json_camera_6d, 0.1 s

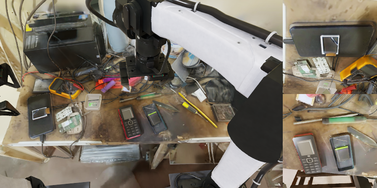R 10 -28 510, -3 51 86, 99 -13 11, 91. L -359 13 497, 17 44 88, -32 -82 48, 91. Camera 578, 4 -51 -86
{"right": {"position": [0.010, -0.028, 0.510], "rotation": [-0.168, -0.850, 0.500, 0.985, -0.129, 0.113], "gripper": 0.091}, "left": {"position": [-0.359, 0.013, 0.497], "rotation": [-0.930, 0.368, -0.002, -0.324, -0.817, 0.478], "gripper": 0.091}}

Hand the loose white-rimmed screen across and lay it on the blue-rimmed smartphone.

{"done": true}
